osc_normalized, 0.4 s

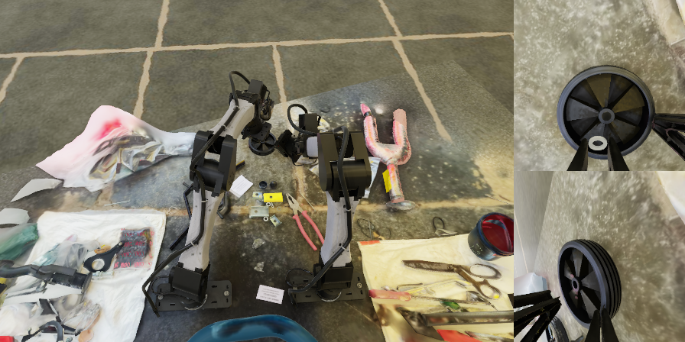R 485 -85 35, 54 52 -67, -31 -61 -73, 0. L 510 -23 56, 24 -18 -95, -54 -84 2, 15. Camera -175 20 897, 54 -3 -84, -6 -100 0

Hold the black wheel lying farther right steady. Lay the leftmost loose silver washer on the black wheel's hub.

[0.000, 0.000, 0.000, 0.000, 0.000, 0.000, 1.00, 0.024, -0.011, -0.058, 0.002, 0.004, -0.002, 0.77]
